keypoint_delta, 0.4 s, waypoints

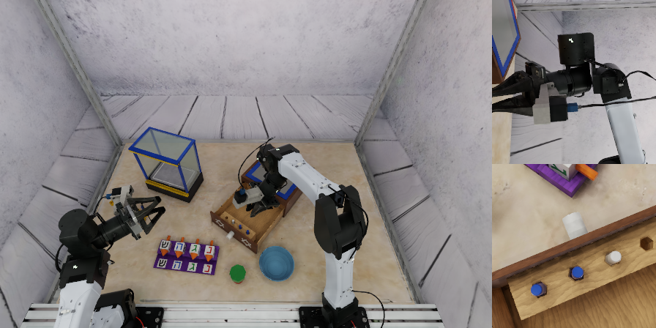R 16 744 431, -50 82 -28, -49 0 87, 24. L -237 595 362, 81 2 59, 2 -100 0, 50. Camera 879, 0 76 65, 100 0 0

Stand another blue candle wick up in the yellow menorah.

R473544488501500495497501503 L500500501501506499501497499
